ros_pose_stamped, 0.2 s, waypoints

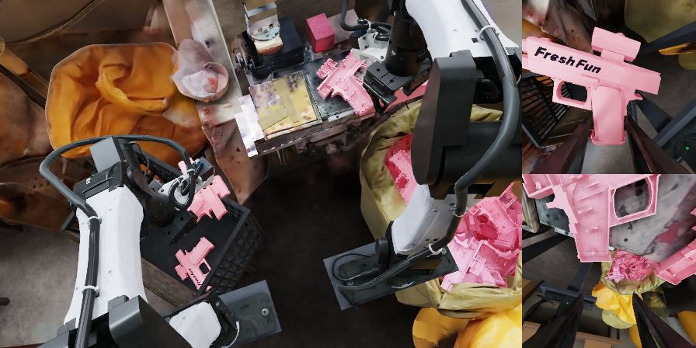R 272 -266 63, -16 3 -99, 30 -95 -8, 62. L 209 174 8, 6 -14 -99, -88 -48 2, 47. Camera -10 0 694, 34 1 -94, -30 -94 -12
right_pose: {position: {x: 0.2717, y: -0.2661, z: 0.0628}, orientation: {x: -0.984, y: -0.157, z: 0.079, w: 0.027}}
right_gripper: {position: 0.0624}
left_pose: {position: {x: 0.2092, y: 0.1738, z: 0.0081}, orientation: {x: 0.859, y: -0.507, z: 0.061, w: 0.047}}
left_gripper: {position: 0.0468}

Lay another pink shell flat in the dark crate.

right_pose: {position: {x: 0.2719, y: -0.2661, z: 0.0628}, orientation: {x: -0.984, y: -0.157, z: 0.079, w: 0.027}}
left_pose: {position: {x: 0.2004, y: 0.1948, z: -0.0123}, orientation: {x: 0.857, y: -0.505, z: 0.088, w: 0.049}}
left_gripper: {position: 0.0319}
